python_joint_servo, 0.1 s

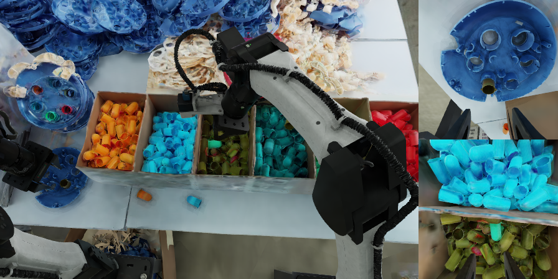R joints 33 126 111 -74 -24 -61, 323 32 157, -21 35 -91, 98 11 -18, 32. L joints 43 99 60 -57 3 -29, 202 434 89, -3 -11 -99, 95 -30 0, 47. Camera 60 1 777, 36 7 -93, 9 -99 -4
right.servo_j([0.576, 2.194, 1.929, -1.287, -0.418, -1.068])
right.gripper.move(0.032)
left.servo_j([0.751, 1.731, 1.053, -0.991, 0.059, -0.512])
left.gripper.move(0.047)

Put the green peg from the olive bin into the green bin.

right.servo_j([0.585, 2.215, 1.928, -1.258, -0.420, -1.081])
left.servo_j([0.750, 1.731, 1.058, -0.996, 0.062, -0.512])
